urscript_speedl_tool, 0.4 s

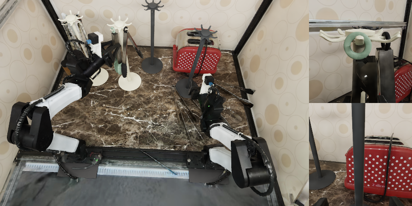R 225 662 490, -12 0 99, 99 0 12, 68. L -163 533 578, 64 -14 76, 77 -2 -64, 27. Camera 862, 2 88 48, 100 -2 0

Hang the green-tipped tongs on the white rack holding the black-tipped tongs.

speedl(in_tool([0.000, 0.000, 0.000, 0.00, 0.00, 0.00]), a=5) # right
rq_move(63) # right
speedl(in_tool([-0.003, -0.001, 0.005, 0.00, 0.00, 0.00]), a=5) # left
rq_move(255) # left
